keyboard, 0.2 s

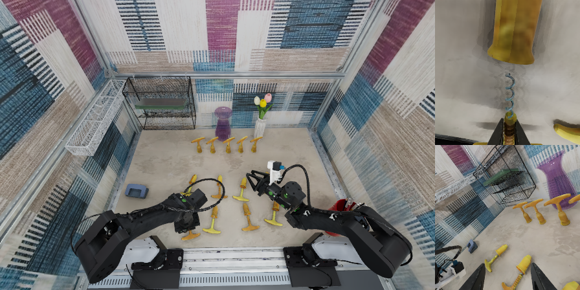R 138 691 399, -71 2 71, 60 55 58, 45. L -133 855 229, 0 100 -1, 96 0 28, 10. Camera 883, -1 78 63, 100 1 0

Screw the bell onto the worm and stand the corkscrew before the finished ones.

R> x1 L> d10 r28 w7 i2 q1 l2 x10
